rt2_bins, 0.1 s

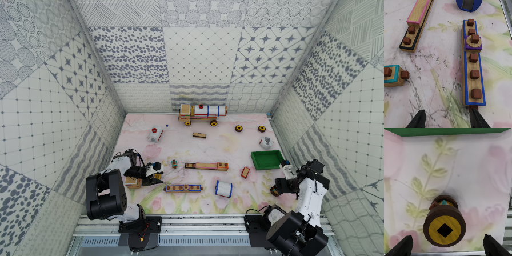R 145 -410 101, 24 -5 -97, 2 -100 6, 76. L 207 221 82, 3 -79 -61, -100 -8 5, 48. Camera -112 59 894, 63 -1 -78, -1 -100 0

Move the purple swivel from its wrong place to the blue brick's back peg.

0 128 128 128 128 128 128 33 123 121 126 126 128 127 111
